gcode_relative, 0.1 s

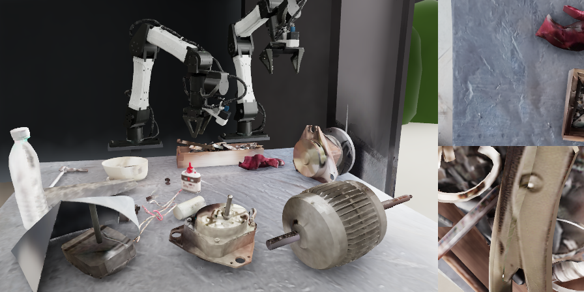R 240 -27 102, -4 -4 -100, 79 -62 0, 50. L 272 272 310, 44 -1 -90, -1 -100 1, 94. Camera 1408 -282 369, -93 26 -26, 27 96 0

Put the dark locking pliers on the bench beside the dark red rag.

T1 G91 G1 X0.3 Y0.1 Z-5.2 A0.3 B-0.2 C0.0 S48.9
